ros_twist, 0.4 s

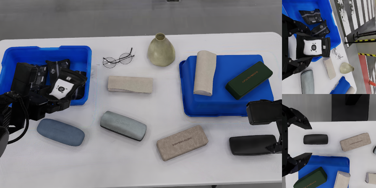R 366 -353 147, 8 5 -100, 100 3 8, 83. L 524 258 114, 62 -33 -71, -47 -88 0, 70. Camera 136 7 852, 46 -1 -89, -3 -100 0

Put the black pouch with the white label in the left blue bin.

right_twist: {linear: {x: 0.000, y: -0.035, z: -0.003}, angular: {x: -0.07, y: -0.03, z: 0.01}}
right_gripper: {position: 0.083}
left_twist: {linear: {x: 0.081, y: 0.101, z: -0.010}, angular: {x: 0.00, y: 0.01, z: 0.65}}
left_gripper: {position: 0.063}
